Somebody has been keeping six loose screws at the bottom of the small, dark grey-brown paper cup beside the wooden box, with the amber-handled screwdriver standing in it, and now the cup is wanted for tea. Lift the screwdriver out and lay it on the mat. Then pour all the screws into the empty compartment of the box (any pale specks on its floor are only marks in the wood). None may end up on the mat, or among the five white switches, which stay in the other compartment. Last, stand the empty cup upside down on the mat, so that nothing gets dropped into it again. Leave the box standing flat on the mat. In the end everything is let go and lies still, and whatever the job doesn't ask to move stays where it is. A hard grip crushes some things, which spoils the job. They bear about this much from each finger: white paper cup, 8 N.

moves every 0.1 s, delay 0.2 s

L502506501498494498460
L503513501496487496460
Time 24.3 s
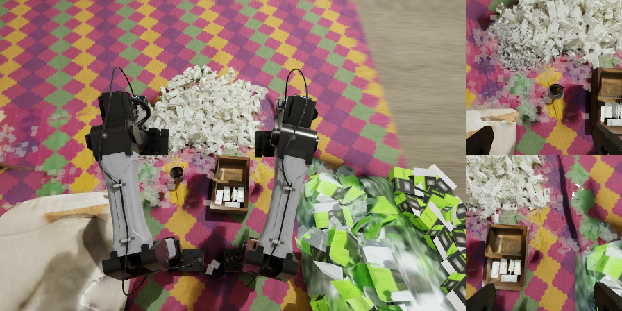C562 R532663343501588547600499499092 L441664344501589546600500497092

L506522502494479494460
L506527504492472492472
L505529506492466491484
L504530507492462491500
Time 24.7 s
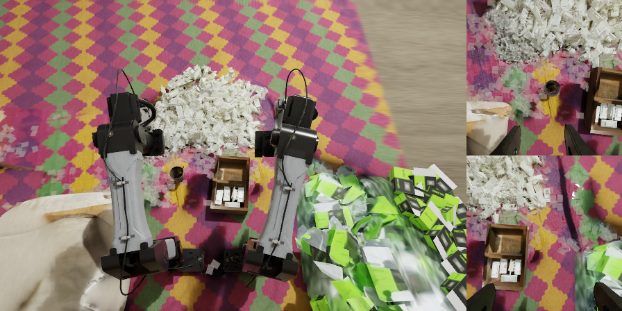C562 R532663343501588547600499499092 L443669344500591541600496508035

L505531507492460491500
L505531506492459491500
L505531506492459491500
L506531506492459491500
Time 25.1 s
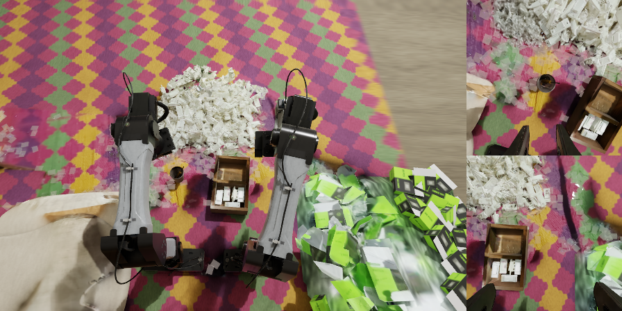C562 R532663343501588547600499499092 L445680344496596528590491542026

L507531506492460491500
L508531507492460492500
L509532507492460491500
L511532507492460491500
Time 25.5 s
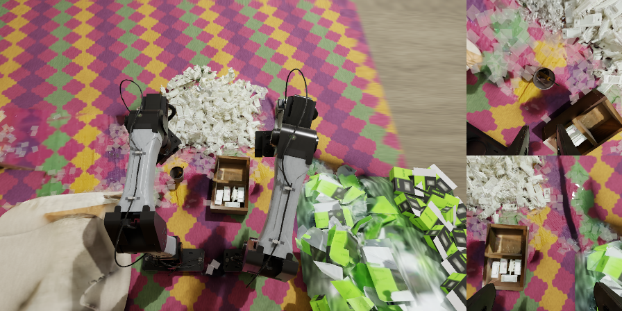C562 R532663343501588547600499499092 L447690345496599514567492574026

L512532506492461490500
L514532506492461489500
L515533505491461489500
L515533505491461488500
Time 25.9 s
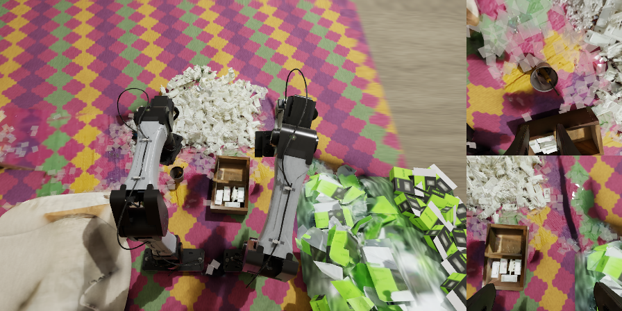C562 R532663343501588547600499499092 L449701345499600503533498594026

L514531505491463489500
L513528504492465489500
L510522503493471491500
L507518502494475492500
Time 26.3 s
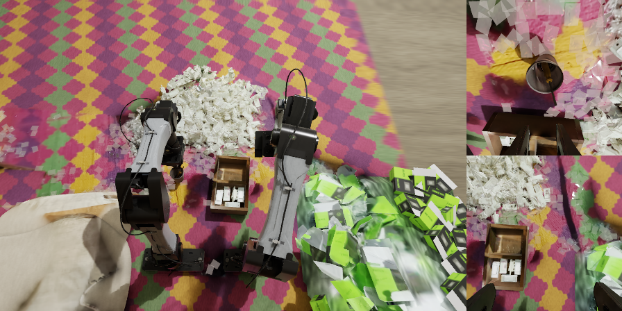C562 R532663343501588547600499499092 L453712346508599494498506600026

L505511503497483495500
L503506502498490496500
L501503501499494497500
L500503502499496498500
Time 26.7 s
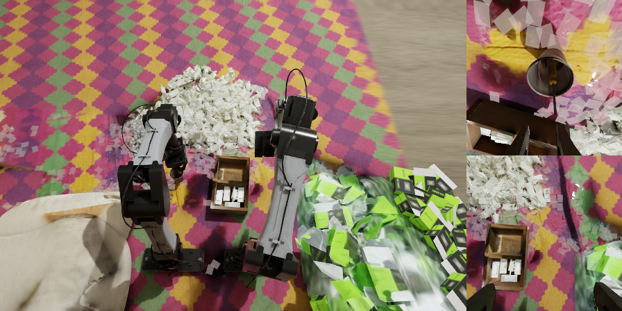C562 R532663343501588547600499499092 L456716346515598491477512597026

L499503501499497498500
L499503502500497498500
L499501502
hold
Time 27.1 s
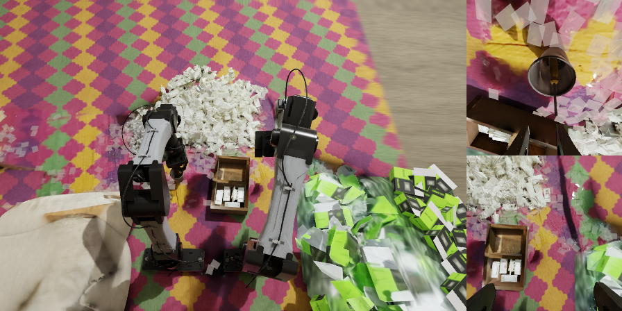C562 R532663343501588547600499499092 L456717346516598491475513596026

hold
hold
hold
L499507501500503500500
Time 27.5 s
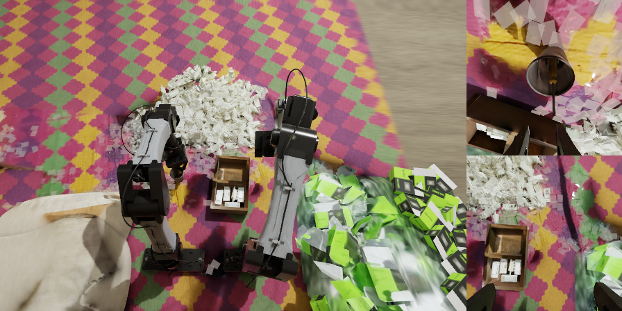C562 R532663343501588547600499499092 L456717346518598491473513595026

L498513502499505500500
L497518501499506500500
L497520501499507500500
L499515499500506501500
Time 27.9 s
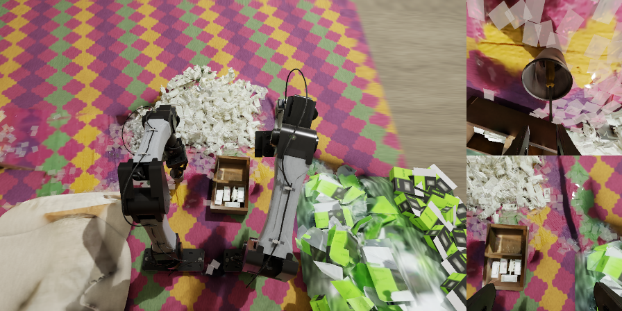C562 R532663343501588547600499499092 L456720347518598491474513596026

L500511499500505501500
L500505499500503501500
L500502499500503501500
L500501499500503501500
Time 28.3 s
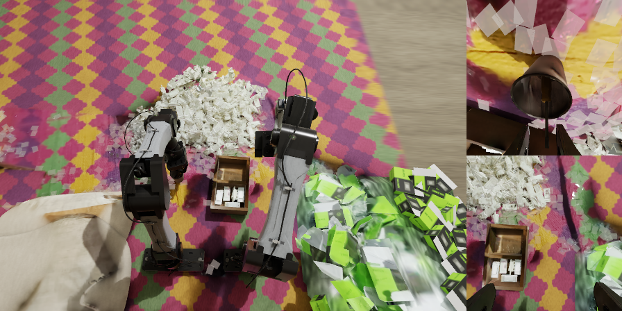C562 R532663343501588547600499499092 L455725347518598490477514596026

L500500500501503501500
L500500500501503501500
hold
hold
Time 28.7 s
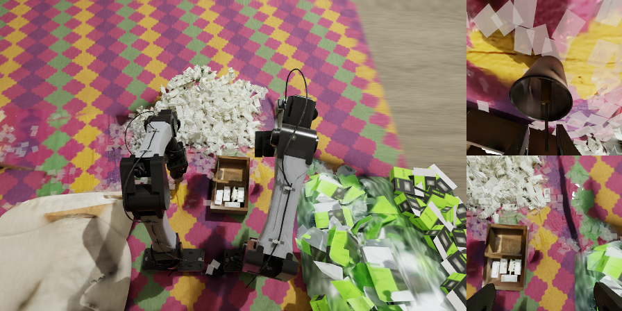C562 R532663343501588547600499499092 L455725347518598490478514596026

L500499500500502501474
L500499500500501501474
L500499500500500501493
hold
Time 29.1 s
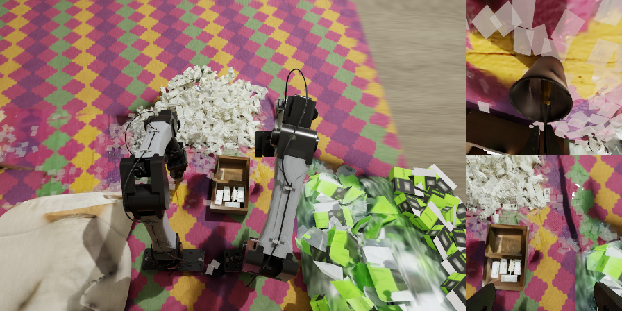C562 R532663343501588547600499499092 L455725347518598490479514597005

hold
hold
L499493503
L500487506
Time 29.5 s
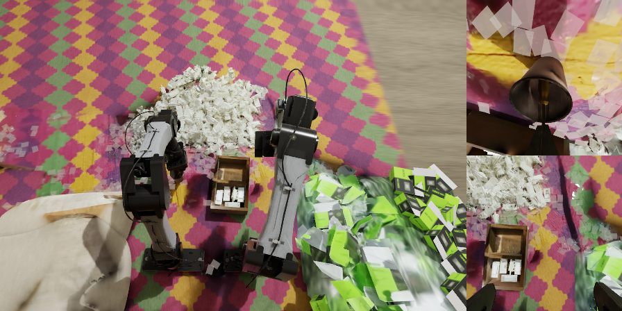C562 R532663343501588547600499499092 L455725347518598490479514597002

L501474509502501501498
L502465511503502502498
L503459508504506505498
L504455506506508508498
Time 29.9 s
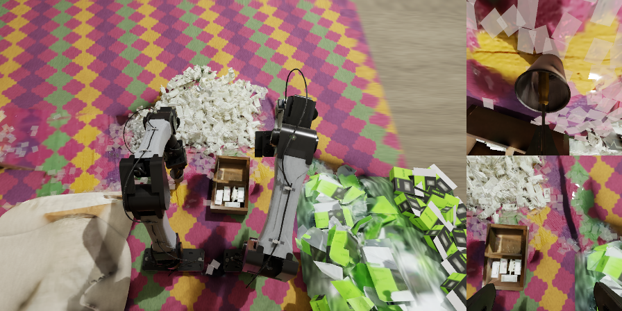C562 R532663343501588547600499499092 L455721347517598488479515597002

L499460500508513513498
L493464495510516516498
L484476486511520521498
L477488480511522524498
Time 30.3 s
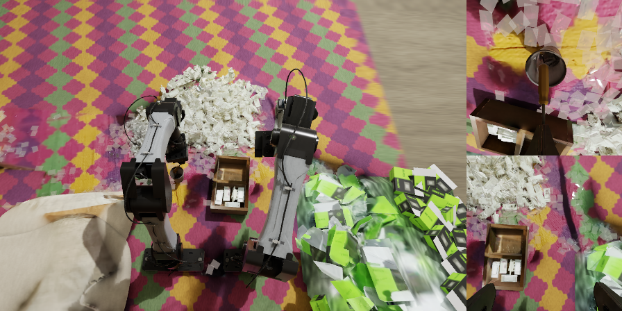C562 R532663343501588547600499499092 L456711347508599489487512598002

L471500473509524526498
L468505471508526528498
L467508471508527529498
L467508472507527530498
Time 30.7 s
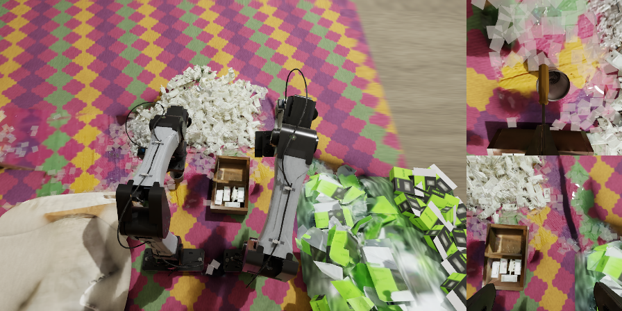C562 R532663343501588547600499499092 L450709341485599502508499600002

L468513474507527530498
L469518476506527531498
L472525477504525530498
L475529479503523529498
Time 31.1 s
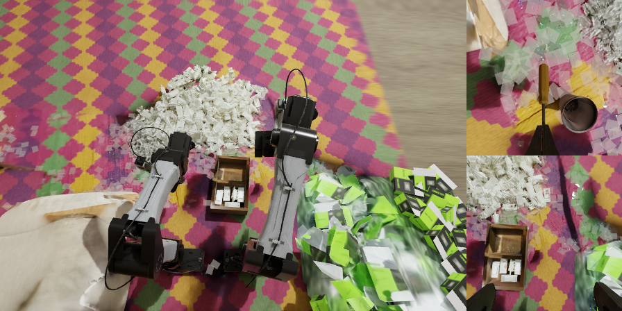C562 R532663343501588547600499499092 L441715333463590521535492593002

L479530483501518524498
L483529486499514520498
L489524492497509514498
L493520494496506509498
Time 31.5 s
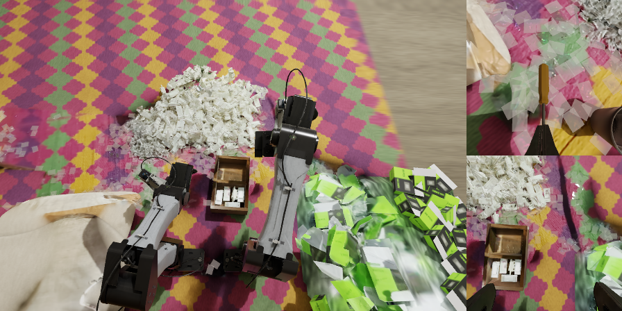C562 R532663343501588547600499499092 L435727328450577539556495583002

L496514497497503506498
L497510497498502504498
L498504498499501503498
hold
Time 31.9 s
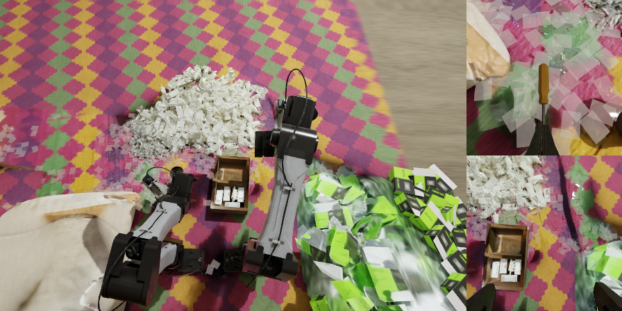C562 R532663343501588547600499499092 L433734327446574540561501579002

hold
hold
L499499500500501502540
L499499500500501502540
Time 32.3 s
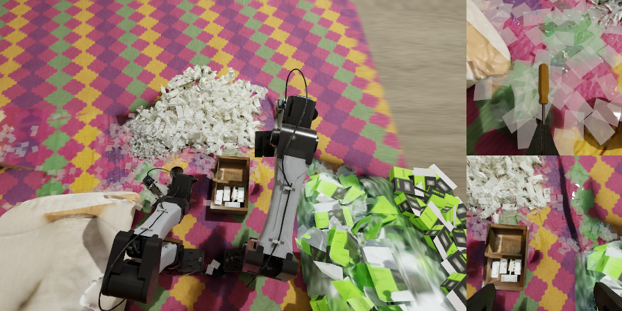C562 R532663343501588547600499499092 L433734326446574540561502579002

L499491500501502503540
L500484500502503503538
L500469502504506504528
L501458505507508505510
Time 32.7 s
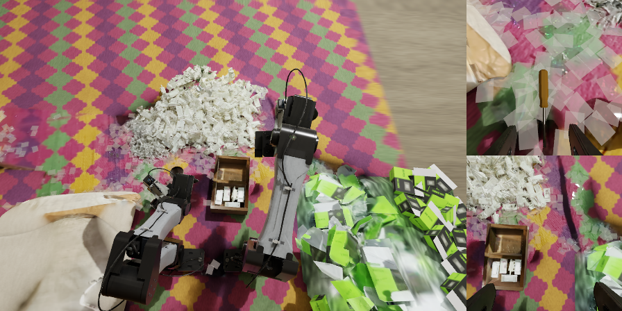C562 R532663343501588547600499499092 L433733326445573541562503578059

L506451515510511507500
L511448524513513509500
L518459531512515511500
L522468536512516512500
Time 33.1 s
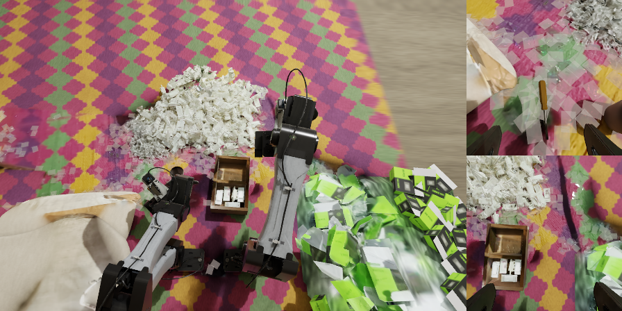C562 R532663343501588547600499499092 L434723327445567551569502572077

L524482538511514512500
L523496533507513513500
L517512522502509512500
L512520514498507510500
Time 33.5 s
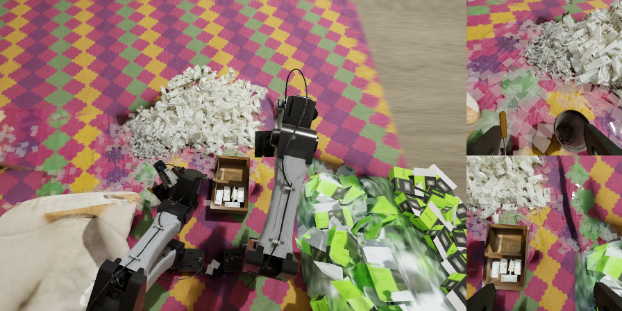C562 R532663343501588547600499499092 L443712341451549572581495559077

L507517509498505507500
L505515507498503505500
L503510503498502503500
L502505501498501502500
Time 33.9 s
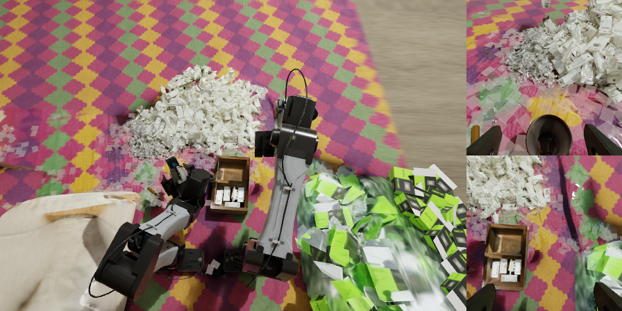C562 R532663343501588547600499499092 L447718347452543576585501553077

hold
hold
hold
L501507502499501498500
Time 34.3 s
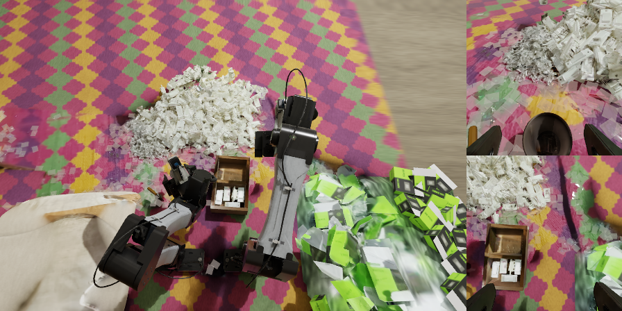C562 R532663343501588547600499499092 L448719347451543576585504552077

L500513503499502498500
L499519504498502497500
L499524503497502497500
L497521502497501498500
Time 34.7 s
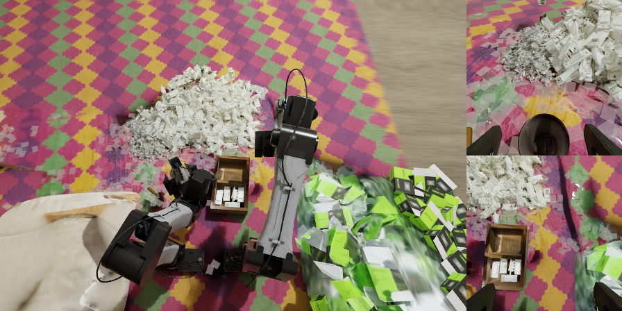C562 R532663343501588547600499499092 L448721348452542577586503552077

L497518501497501498500
L497511501
L498507501
L498504501
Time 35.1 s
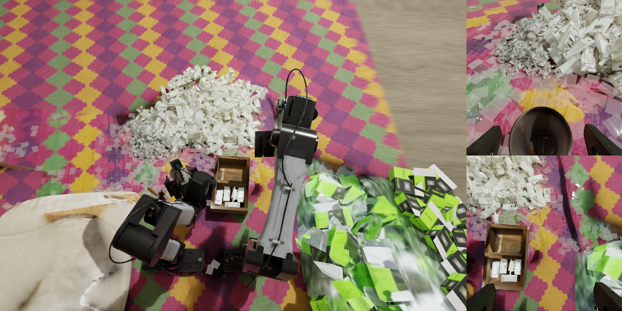C562 R532663343501588547600499499092 L448726349453544577586503551077

L498503500
L498503500
L498503500
L499502501
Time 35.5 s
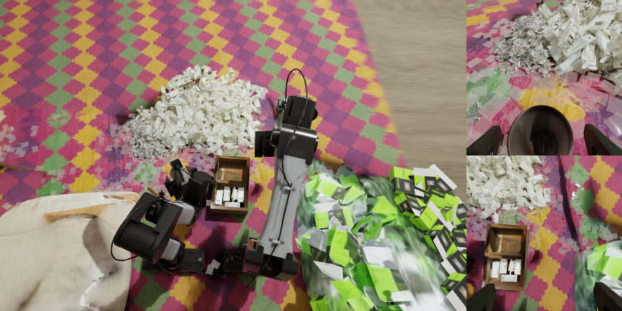C562 R532663343501588547600499499092 L448727349453545576586503551077

hold
hold
hold
hold
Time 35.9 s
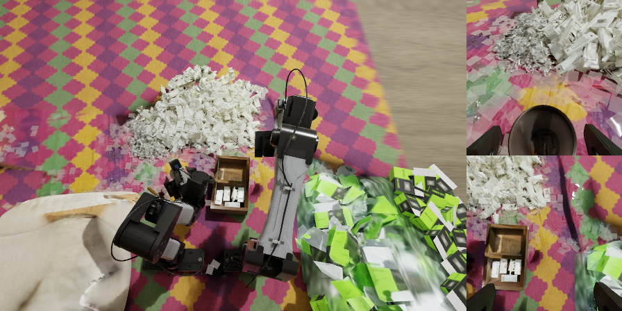C562 R532663343501588547600499499092 L448728349454546576586502550077

L500500500500500500472
L500500500500500500472
L500500500500500500486
hold
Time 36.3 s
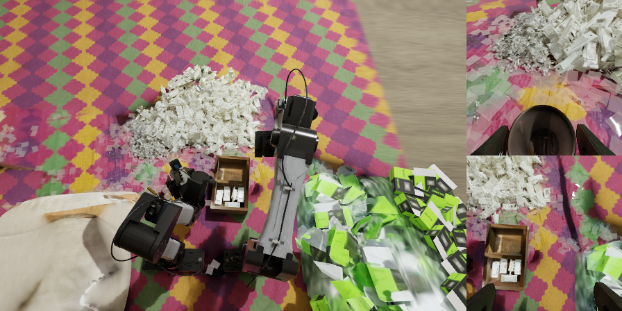C562 R532663343501588547600499499092 L448728349455546576586502550057

hold
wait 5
R502507501500501506474 L500494501
R504513502499503513474 L500489503
R505522504499504522488 L502479504500499499500
